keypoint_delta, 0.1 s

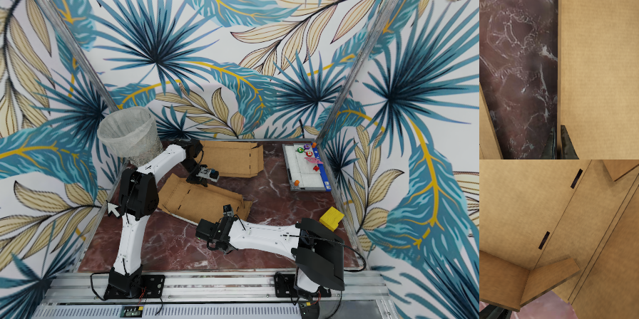R -8 742 201, 12 93 34, 98 -17 13, 93. L -156 745 437, 38 91 -19, -34 -6 -94, 3. Camera 798, 1 78 62, 100 -1 0

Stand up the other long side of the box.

R498497502490498503500502502 L501501498499500499497500490
